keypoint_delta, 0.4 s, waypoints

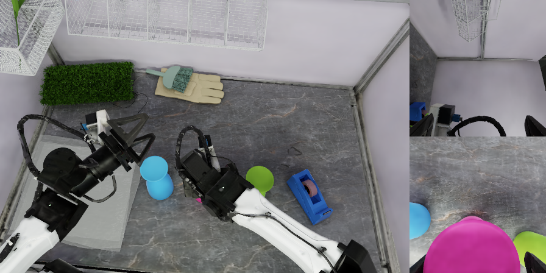R 27 755 280, -3 84 55, 99 -6 15, 90. L -120 577 319, 73 -3 68, -2 -100 -3, 91. Camera 913, 2 88 47, 100 -2 0

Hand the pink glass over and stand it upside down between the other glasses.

R499493499489494505498500507 L500500500500495500500504500
